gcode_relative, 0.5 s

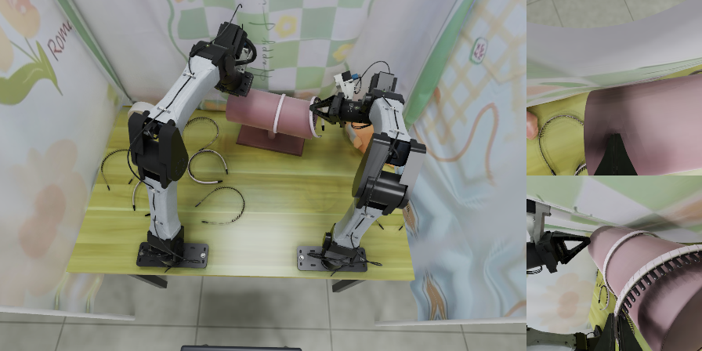R 385 -166 219, 36 87 -33, 23 -43 -88, 5. L 457 52 214, 47 -17 -87, -35 -94 -1, 0. Camera -185 -21 885, 46 0 -89, 2 -100 2

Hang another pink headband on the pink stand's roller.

T1 G91 G1 X9.7 Y30.0 Z-1.4 A-1.1 B1.1 C-0.4 S0.0
T2 G91 G1 X0.0 Y0.1 Z-0.1 A-0.2 B0.0 C0.1 S0.0
